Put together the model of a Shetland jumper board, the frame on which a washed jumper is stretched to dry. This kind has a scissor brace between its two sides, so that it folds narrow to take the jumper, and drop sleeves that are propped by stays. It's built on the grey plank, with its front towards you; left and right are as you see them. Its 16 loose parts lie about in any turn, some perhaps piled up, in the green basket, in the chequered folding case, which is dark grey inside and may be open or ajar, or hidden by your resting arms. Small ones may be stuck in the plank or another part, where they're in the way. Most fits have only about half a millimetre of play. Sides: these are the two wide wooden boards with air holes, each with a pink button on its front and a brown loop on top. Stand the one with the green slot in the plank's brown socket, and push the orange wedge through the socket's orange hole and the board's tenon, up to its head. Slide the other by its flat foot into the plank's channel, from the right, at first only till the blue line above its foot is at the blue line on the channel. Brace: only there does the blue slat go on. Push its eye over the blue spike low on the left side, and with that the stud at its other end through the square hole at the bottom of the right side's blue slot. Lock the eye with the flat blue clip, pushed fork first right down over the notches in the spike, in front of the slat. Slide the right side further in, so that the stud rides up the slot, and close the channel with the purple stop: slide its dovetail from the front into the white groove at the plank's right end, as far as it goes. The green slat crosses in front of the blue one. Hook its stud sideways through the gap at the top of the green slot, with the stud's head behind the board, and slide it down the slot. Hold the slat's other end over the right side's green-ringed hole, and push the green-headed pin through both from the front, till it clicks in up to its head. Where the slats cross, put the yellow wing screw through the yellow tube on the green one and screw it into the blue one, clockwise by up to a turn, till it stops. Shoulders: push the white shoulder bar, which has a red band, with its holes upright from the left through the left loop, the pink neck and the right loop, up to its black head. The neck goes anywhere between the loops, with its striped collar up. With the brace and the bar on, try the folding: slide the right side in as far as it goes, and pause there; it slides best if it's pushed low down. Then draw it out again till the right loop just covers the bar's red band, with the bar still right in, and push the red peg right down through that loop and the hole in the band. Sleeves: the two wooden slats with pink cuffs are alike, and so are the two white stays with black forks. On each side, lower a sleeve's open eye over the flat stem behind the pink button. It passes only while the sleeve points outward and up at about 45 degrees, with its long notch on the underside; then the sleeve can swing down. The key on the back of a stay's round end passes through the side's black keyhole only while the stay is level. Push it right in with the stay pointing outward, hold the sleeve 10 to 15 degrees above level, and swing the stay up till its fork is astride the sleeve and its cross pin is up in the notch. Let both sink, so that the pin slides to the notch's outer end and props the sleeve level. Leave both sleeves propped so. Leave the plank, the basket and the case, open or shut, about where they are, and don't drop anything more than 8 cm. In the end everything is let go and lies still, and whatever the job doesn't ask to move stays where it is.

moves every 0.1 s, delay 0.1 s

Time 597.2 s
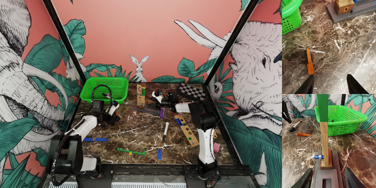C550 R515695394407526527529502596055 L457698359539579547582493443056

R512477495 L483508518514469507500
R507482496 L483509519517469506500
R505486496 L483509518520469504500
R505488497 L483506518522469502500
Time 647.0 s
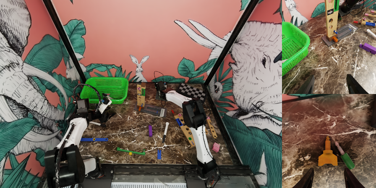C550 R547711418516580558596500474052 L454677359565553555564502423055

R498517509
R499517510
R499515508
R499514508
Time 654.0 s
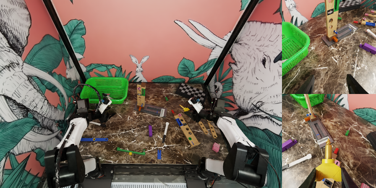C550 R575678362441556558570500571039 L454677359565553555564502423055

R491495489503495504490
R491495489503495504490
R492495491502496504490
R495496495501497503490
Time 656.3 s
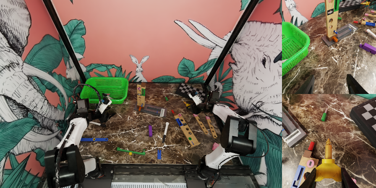C550 R590695382461573556586507550039 L454677359565553555564502423055

R526522534497515491490
R522525529498513491490
R518524525499510492490
R514518522501508493490
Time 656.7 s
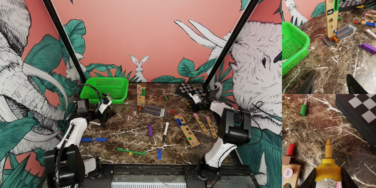C550 R597705389473580554592505538039 L454677359565553555564502423055

R511517519502506494490
R509514517503505495490
R506512515503504496490
R504515511502503497490
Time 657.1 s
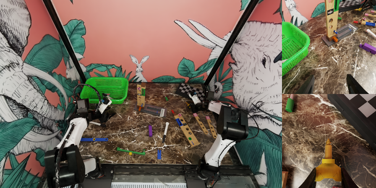C550 R599710392477580555594503535039 L454677359565553555564502423055

R503515508501502497490
R503516506501502497490
R502513506501502497490
R502513505501502497490
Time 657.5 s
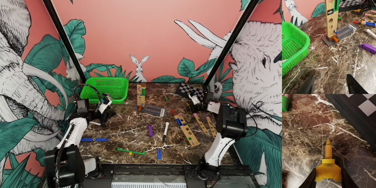C550 R600713393477580556594502535039 L454677359565553555564502423055

R502513506501502497490
R502514505500502497490
R502515505500502497490
R502513504500502497490
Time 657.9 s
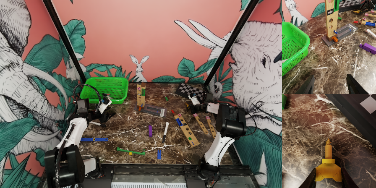C550 R600715393478580556594502535039 L454677359565553555564502423055

R502510504500502497490
R502507505500502497490
R502506505500502497490
R502507504500502497490
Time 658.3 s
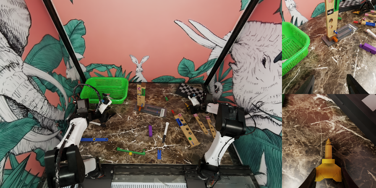C550 R600716393478580556594502535039 L454677359565553555564502423055

R502507504500502497490
R501506504
R501503502
R501500502
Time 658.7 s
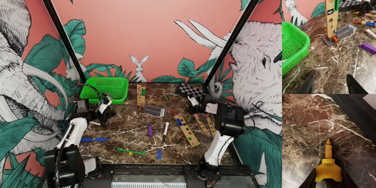C550 R600718394480580556594500534039 L454677359565553555564502423055

R501499501
hold
hold
hold
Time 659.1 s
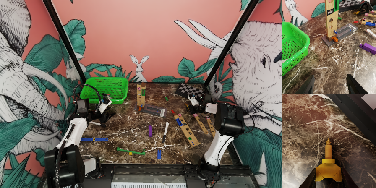C550 R600718394481580557594499533039 L454677359565553555564502423055

hold
R500500500500500501514
R500499500500500501513
R500499500500500501512
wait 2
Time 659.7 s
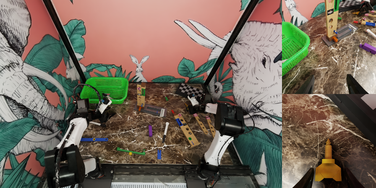C550 R600718394481580557595499533051 L454677359565553555564502423055

hold
R503492494
R506485489500500500500
R507475482
R509466477
R505462471497499498500
R500465465492499496500
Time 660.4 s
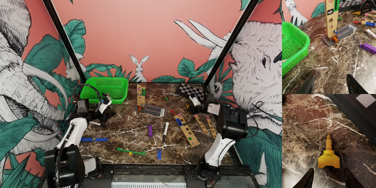C550 R602710389482580557595500531051 L454677359565553555564502423055

R491480459483499495535
R487492456477500493535
R483500456474500492519
R480500455473500492500
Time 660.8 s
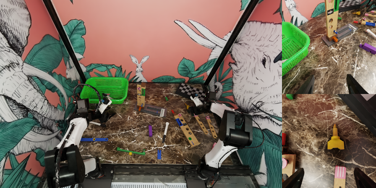C550 R598707379483589542594502533086 L454677359565553555564502423055

R482497452473501491500
R483494451473503491500
R484492449473503490500
R485490448473504490500
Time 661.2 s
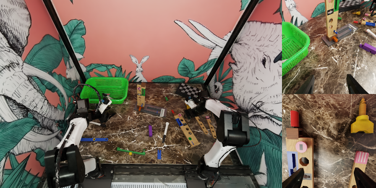C550 R591708369488597521594505533086 L454677359565553555564502423055

R488489447473503489500
R491490448474503488500
R497492459480503490500
R500494461481502489500
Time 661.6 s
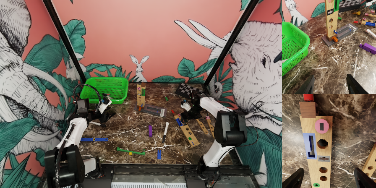C550 R584705357495600500595505532086 L454677359565553555564502423055

R503495465483502489500
R503496471485500490500
R503498473486500491500
R505500475488500491500
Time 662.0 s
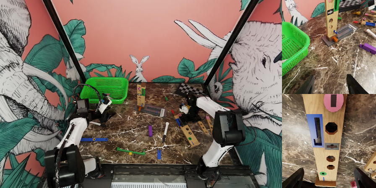C550 R583705349501599487595503530086 L454677359565553555564502423055

R505500477489499492500
R505500479490499493500
R506503480491499494500
R507505481492499494500
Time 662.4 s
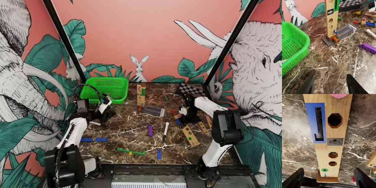C550 R582705346505598482596501529086 L454677359565553555564502423055

R507507480492498495500
R506508482493498495500
R506507485494498495500
R505505488495498496500
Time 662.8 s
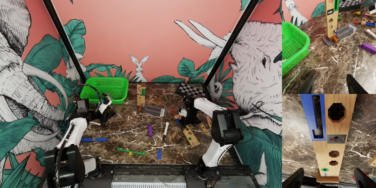C550 R583707344507598479596500529086 L454677359565553555564502423055

R505502489495498496500
R505501489495499496500
R505501489495499496500
R505501489495499496500
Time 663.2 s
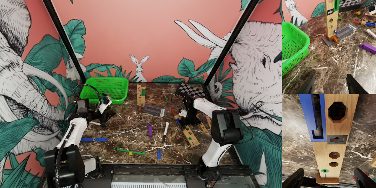C550 R583708344507597479596499529086 L454677359565553555564502423055

R504500489495499497500
R504499491496499498500
R502499493497499499500
R501499496
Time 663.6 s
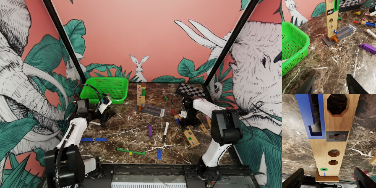C550 R584708342510597476595498530086 L454677359565553555564502423055

R500499498
hold
hold
hold
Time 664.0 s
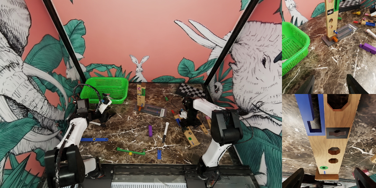C550 R584708340510596474595498530086 L454677359565553555564502423055

hold
R501508499
R502515497
R503519497
R503518500
R502516504504500500500
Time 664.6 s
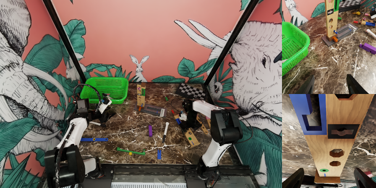C550 R584712338511595472595498531086 L454677359565553555564502423055

R502513505504500500500
R502512505504500500500
R502510506503500501500
R502510505
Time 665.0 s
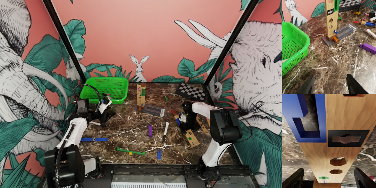C550 R585715337511596473595498531086 L454677359565553555564502423055

R502511504
R502509503
R502506503
R501504505
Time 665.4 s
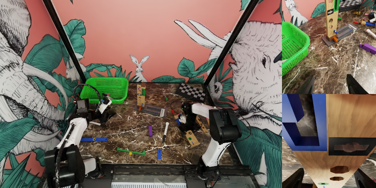C550 R585718337511596473595498532086 L454677359565553555564502423055

R501503505
R501503504
R501502504
R501502503
